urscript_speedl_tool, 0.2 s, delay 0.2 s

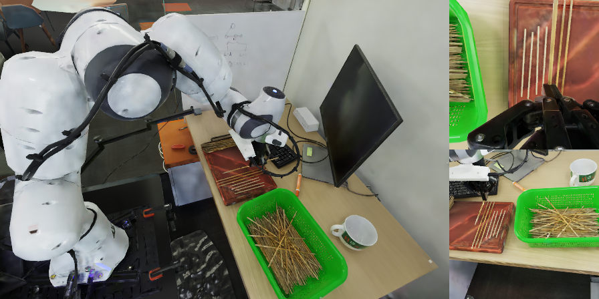R 154 688 553, -4 100 1, -38 -2 92, 3. Camera 875, 4 74 67, 100 -6 0

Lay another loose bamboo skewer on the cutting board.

speedl(in_tool([0.003, 0.092, 0.101, -0.01, 0.00, 0.01]), a=5)
rq_move(255)
